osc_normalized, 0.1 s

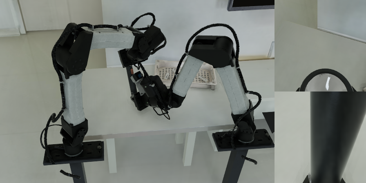R 265 67 31, 74 48 -46, 55 -83 3, 27. L 319 93 194, 76 24 -61, 34 -94 5, 49. Camera -741 151 876, 77 -7 -63, -9 -100 0

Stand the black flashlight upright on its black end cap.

[-0.012, -0.006, -0.057, -0.014, -0.007, -0.001, 0.66, -0.025, -0.009, -0.042, 0.021, -0.013, -0.016, 0.20]
